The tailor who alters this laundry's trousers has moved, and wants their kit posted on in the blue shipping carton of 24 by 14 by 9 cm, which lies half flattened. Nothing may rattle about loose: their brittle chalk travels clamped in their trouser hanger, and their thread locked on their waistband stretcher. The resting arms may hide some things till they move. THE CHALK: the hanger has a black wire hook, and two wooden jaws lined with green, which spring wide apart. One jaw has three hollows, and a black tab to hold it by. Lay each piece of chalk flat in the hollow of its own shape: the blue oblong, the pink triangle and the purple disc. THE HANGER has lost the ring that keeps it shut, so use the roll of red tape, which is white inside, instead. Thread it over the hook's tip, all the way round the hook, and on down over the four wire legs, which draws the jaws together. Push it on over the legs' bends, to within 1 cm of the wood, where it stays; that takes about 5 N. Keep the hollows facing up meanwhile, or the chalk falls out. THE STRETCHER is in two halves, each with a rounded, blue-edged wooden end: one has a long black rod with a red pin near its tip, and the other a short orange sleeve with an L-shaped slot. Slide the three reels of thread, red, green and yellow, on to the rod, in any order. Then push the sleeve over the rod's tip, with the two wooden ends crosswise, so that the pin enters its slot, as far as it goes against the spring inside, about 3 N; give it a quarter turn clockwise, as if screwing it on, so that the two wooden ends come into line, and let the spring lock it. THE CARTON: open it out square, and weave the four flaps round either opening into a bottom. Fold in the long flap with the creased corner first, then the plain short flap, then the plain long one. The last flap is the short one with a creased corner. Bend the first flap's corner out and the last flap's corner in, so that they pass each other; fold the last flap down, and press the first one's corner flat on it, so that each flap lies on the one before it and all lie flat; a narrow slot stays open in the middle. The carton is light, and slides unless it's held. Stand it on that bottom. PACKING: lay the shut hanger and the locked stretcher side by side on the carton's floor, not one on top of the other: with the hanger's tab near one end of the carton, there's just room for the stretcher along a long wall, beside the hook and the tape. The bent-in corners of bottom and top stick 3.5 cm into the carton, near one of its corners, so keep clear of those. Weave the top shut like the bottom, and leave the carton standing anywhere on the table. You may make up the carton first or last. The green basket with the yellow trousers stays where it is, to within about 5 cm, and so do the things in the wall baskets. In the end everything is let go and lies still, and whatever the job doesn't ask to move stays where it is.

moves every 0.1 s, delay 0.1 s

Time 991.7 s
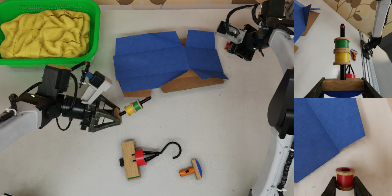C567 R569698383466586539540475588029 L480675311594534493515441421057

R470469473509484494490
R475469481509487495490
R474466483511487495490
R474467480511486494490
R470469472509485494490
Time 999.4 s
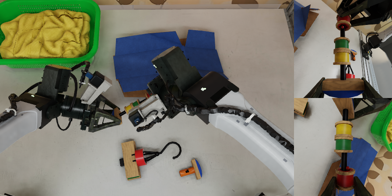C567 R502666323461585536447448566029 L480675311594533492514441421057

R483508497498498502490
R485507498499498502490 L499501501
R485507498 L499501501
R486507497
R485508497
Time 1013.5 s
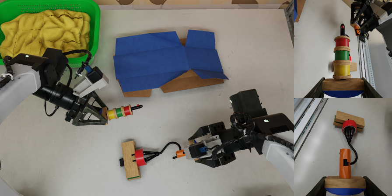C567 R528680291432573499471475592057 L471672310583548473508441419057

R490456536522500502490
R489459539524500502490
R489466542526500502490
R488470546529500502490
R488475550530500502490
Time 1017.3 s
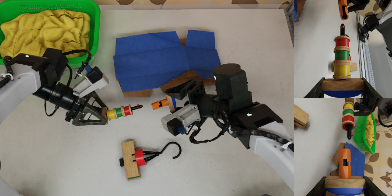C567 R513667319424556534471425559057 L471672310583548473508441419057

R500492508505502501490
R500491508505502501490
R500492508505502501490
R501492507505502501490
R501493507504502501490
R501494506504502500490
R501494506504502500490
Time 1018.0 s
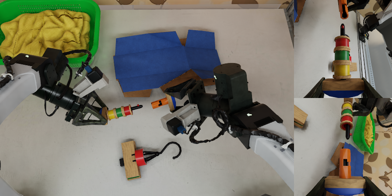C567 R513667320424555534471424558057 L471672310583548473508441419057

R501494506504502500490
R498496505504502500490
R495497505504502501490
R493498504504502501490
R495498504503502501490
R495498505503502500490
R494498505503502500490
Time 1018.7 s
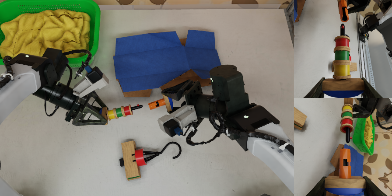C567 R511667319424555535471423557057 L471672310583548473508441419057

R494498505503502500490
R497497505503503501490
R500496506503503501490
R501496506503503501490
R500495506503502500490
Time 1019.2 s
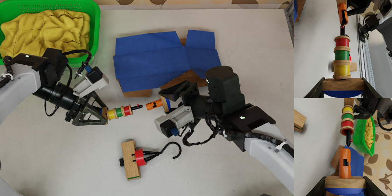C567 R509668319424555534471424558057 L471672310583548473508441419057

R500495506503502500490
R500496505503502500490
R500495505503502500490
R500495505503502500490
R501495505503502501490
R501495505503502501490
R500495505503502501490
R500495505503502501490
R501495505503502501490
R501495505504502500490
R501495505504501500490
R501495505504501500490
R500495505503501501490
R500495505503501501490
R500495505504501501490
R500495505504501501490
R500495505503501501490
R501496505503501500490
R501496504503501500490
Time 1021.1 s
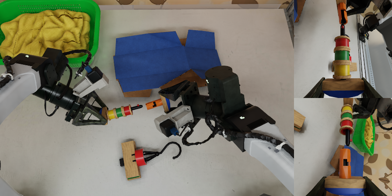C567 R509668319424555536472423558057 L471672310583548473508441419057

R501496504503501500490
R501496504503501500490
R501496504503501500490
R501496505503501500490
R501496504503501500490
R500496504503501500490
R500496504503501501490
R500496504503501501490
R500496504503501501490
R501497503
R501497503
R501498502
R499497503
R497496503
R497496503
R497496504
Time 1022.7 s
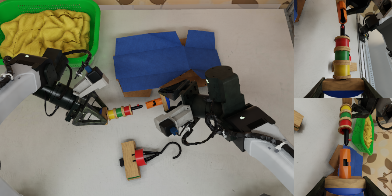C567 R509667320424554536472423557057 L471672310583548473508441419057

R498496504
R498496504
R498495504
R498495504
R499495504
R499495504
R499495504
R499495504
R499495504
R499496504
R499496503
R499497502
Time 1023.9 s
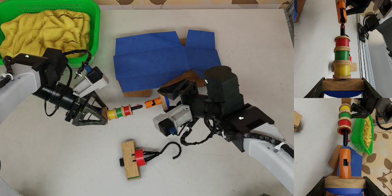C567 R508667320424554537472422556057 L471672310583548473508441419057

R499497502
R499498501
R499498501
R499498501
R499498501
R499498501
R499498501
R499498501
R500498501
R500498501
R500498501
R497498500
R494498499
R494498499
R494499500
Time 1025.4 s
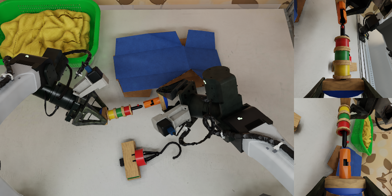C567 R507667320424553537472422556057 L471672310583548473508441419057

R494499500
R494499500
R494499500
R493499500
R493499500
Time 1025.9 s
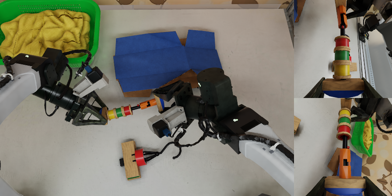C567 R505667319424554537472422556057 L471672310583548473508441419057

R493499500
R493499500
R494499500
R492500499
R490500498
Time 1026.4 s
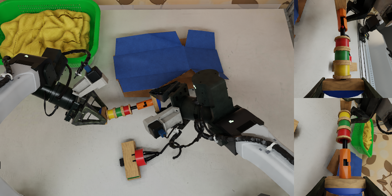C567 R502668319425554538473422556057 L471672310584548474508441419057

R490500497
R490500497
R490500497
R490500497
R489500497
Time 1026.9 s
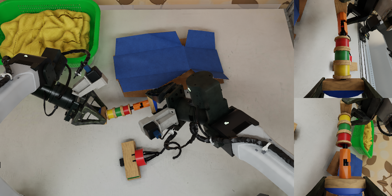C567 R500668319425554539472422556057 L471672310583549474509441419057

R488500497
R488499497 L502499499
R490498497 L502498499
R492497498 L503498499
R493496498501498502490 L503498499
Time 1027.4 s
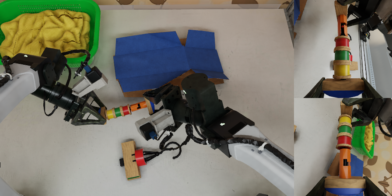C567 R498669318426555539472423557057 L470673310583550474510441420057

R493496498501498502490 L503497499
R493496498501498502490 L503498499
R493496498502497502490 L503498500
R493496498502497502490 L503498499
R493496498502497502490 L503498499
R491497497502497502490 L503497499
R489497497502497502490 L503497499
R488497496501497502490 L503498499
R487497496501498502490 L503498499
R486497496501498502490 L504497499
R486497495501497502490 L504497499
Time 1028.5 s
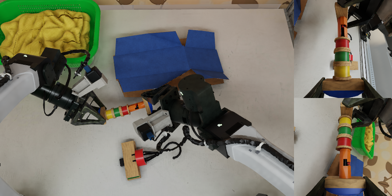C567 R497670318427555540473422557057 L470673311582550474510441420057

R488496496501497502490 L504496499500501497490
R489495496501496503490 L505495499500501496490
R489495495501496503490 L506495498500501496490
R489495495501496503490 L506495498500501496490
R489495495501496503490 L506495498500502496490
R490495495501496503490 L506495498500502496490
R489494495501496503490 L506495498500502496490
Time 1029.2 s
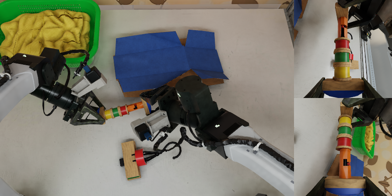C567 R496670318427555541473423557057 L469673311582551474511441420057

R490495495501496503490 L507495499500502496490
R491494496495497501490 L507495499506501497490
R492494496490498500490 L507495499512500499490
R492494496485498499490 L507495499517499500490
R493493495482499499490 L507493500521498501490
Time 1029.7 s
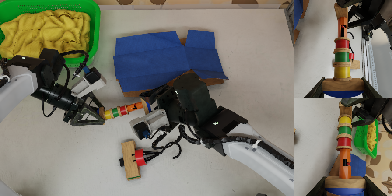C567 R496671318429559538472426561057 L469674311582553478513445418057

R494495495480500499490 L508494500521499502490
R496497495479501499490 L510496501521499502490
R496497495479501499490 L511496502521500502490
R496497496479502499490 L511496501521500502490
R496495497480502499490 L510495503522499501490
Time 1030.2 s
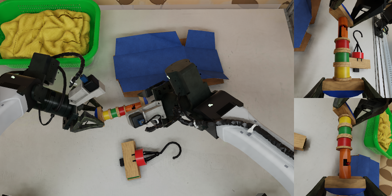C567 R495670318433570525470444578057 L468674310579562495520467408057

R496495497480502499490 L510495503522499501490
R496495498480503499490 L510494504522499501490
R497494499480504499490 L511493505523499502490
R497494500480504499490 L511493506523499502490
R496493500480505500490 L510492506523499502490
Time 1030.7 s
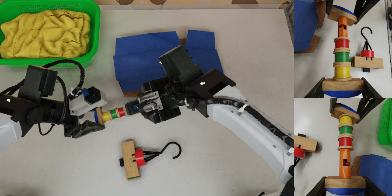C567 R495671316439579508470467590057 L468674309574566512524491403057

R496493501480505500490 L510492507523499501490
R496493500480505500490 L510492507524499501490
R496493501486504501490 L510492507519500500490
R496492501492504503490 L510492507513501499490
R496491502496503504490 L510491508509501498490
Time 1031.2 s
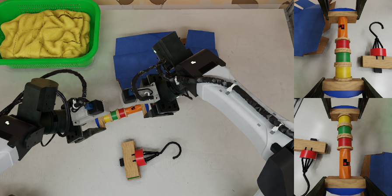C567 R495671316444582493473490596057 L468675309569566528527513405057

R495491502498503504490 L509491507507502497490
R495491502498502504490 L509491507507502497490
R494491502498502504490 L509491507507502497490
R494491503498502504490 L509491507507501497490
R494491503498502504490 L509491507507501497490
R496491503498502505490 L506492507507502497490
R497491504499502505490 L503492506507501497490
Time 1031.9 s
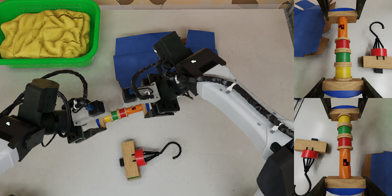C567 R496671316444582492473491596057 L469674309569566529526513405057

R499491504499502505490 L501493505507501497490
R501491504499502505490 L498493504507501497490
R501491504499501504490 L499493505506502497490
R500492503499501504490 L501494505506502497490
R500492502499501504490 L503493504505502497490
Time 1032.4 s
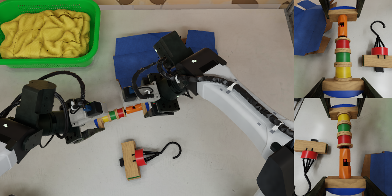C567 R495671316443582492474491596057 L467674309569566530527515405057

R500492502499501503490 L504494504505502497490
R500492502499500504490 L504494504505502498490
R500492502499500504490 L504494504505502497490
R500492502499500504490 L504494504505502497490
R500492502499500504490 L504494504505502497490
R500492502499500504490 L504494504505502497490
R500492501499500503490 L503494504505502498490
R500493500 L503495503504502498490
R499495499 L502496501503502498490
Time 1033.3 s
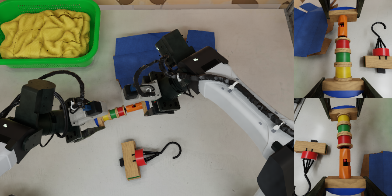C567 R496670317442581492475491596057 L468674310570564531527517405057

R499497499 L502498500
R499497499 L502498500
R499497499 L502498500
R499497499 L502498500
R499497499 L502498500
R499497499 L502498500
R499498499 L502498500
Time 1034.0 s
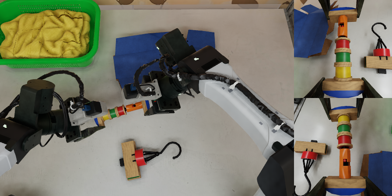C567 R496669317442581492475491596057 L468673310571563532527518405057

R499498499 L502498500
R499498499 L502498500
R499498499 L502498500
R498498499 L502498500
R498498499 L502499500
R498498499
R498498499 L501499500500501500515
